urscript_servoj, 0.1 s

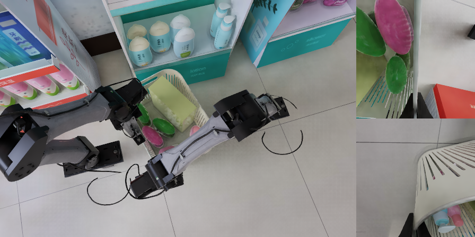R joints 107 126 95 -64 0 16, -120 52 20, 1 -11 -99, 100 2 1, 5. L joints -60 78 34 -43 -1 103, 106 159 17, 5 -3 -100, -29 96 -4, 3. Camera -153 43 854, 25 -7 -97, -27 -96 0
servoj([1.8688, 2.2039, 1.6537, -1.1112, -0.0074, 0.2783]) # right
rq_move(241) # right
servoj([-1.0465, 1.3526, 0.5881, -0.7433, -0.0171, 1.8027]) # left
rq_move(245) # left

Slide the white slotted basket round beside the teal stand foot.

servoj([1.9151, 2.1155, 1.5306, -1.0822, 0.0300, 0.0933]) # right
rq_move(255) # right
servoj([-1.1344, 1.3011, 0.5572, -0.7897, -0.0048, 1.5672]) # left
rq_move(255) # left
